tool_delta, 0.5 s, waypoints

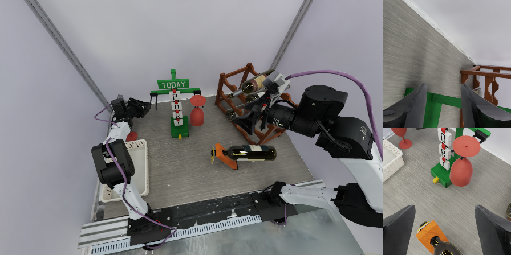R 164 382 303, -74 27 62, 64 0 76, 69. L -265 658 572, 25 36 90, 43 -87 23, 37. Camera 824, 0 84 54, 100 1 0

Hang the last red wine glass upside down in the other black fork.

R500500500501501501501 L532518447526509454499
